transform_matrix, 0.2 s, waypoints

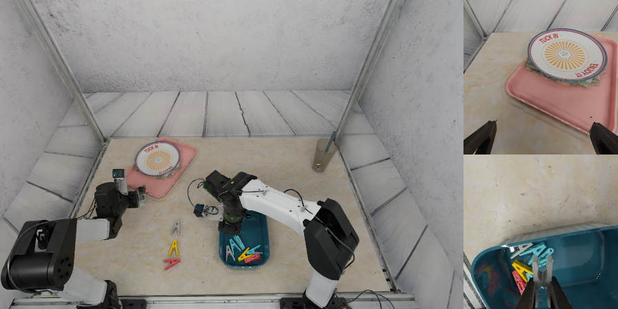R 215 -49 113, 3 11 -99, 98 -20 0, 17. L 390 326 89, 89 5 -45, 4 -100 -2, 93. Camera -153 -57 875, 67 0 -74, -1 -100 0
right matrix: 0.194 0.981 0.026 0.215 0.974 -0.196 0.113 -0.049 0.116 0.003 -0.993 0.113; gripper: 0.017
left matrix: 0.455 0.044 0.889 0.390 0.003 -0.999 0.048 0.326 0.890 -0.019 -0.455 0.089; gripper: 0.093

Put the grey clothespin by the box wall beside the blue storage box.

right matrix: 0.200 0.980 0.015 0.285 0.975 -0.200 0.099 0.064 0.100 -0.005 -0.995 0.078; gripper: 0.000
left matrix: 0.454 0.044 0.890 0.390 0.003 -0.999 0.047 0.326 0.891 -0.018 -0.454 0.089
